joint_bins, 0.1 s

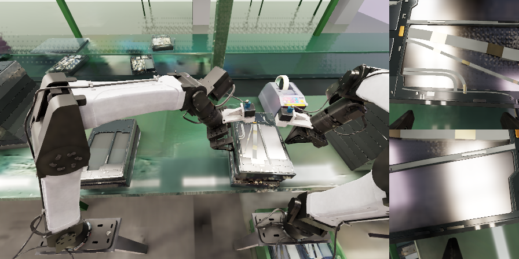R joints -25 83 65 -77 -23 -102, 225 -341 131, 8 39 -92, 97 -24 -2, 0. L joints -54 119 101 -43 22 33, 247 -145 136, -3 -60 -80, -100 6 -1, 94. Camera -71 -17 557, 64 -3 -77, -3 -100 1

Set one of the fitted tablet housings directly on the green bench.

129 127 126 130 128 129 0 128 129 129 129 128 128 254
